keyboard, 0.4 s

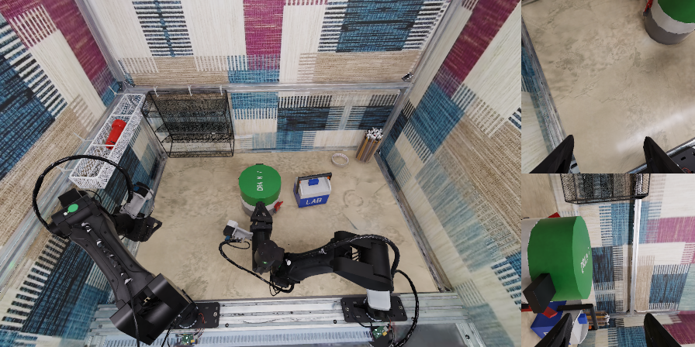R -12 673 386, -4 -4 100, 7 -100 -3, 65. L -347 621 321, 23 82 52, 92 0 -40, 66. Camera 882, -1 78 63, 100 1 0

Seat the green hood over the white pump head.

R> r10 s2 z4
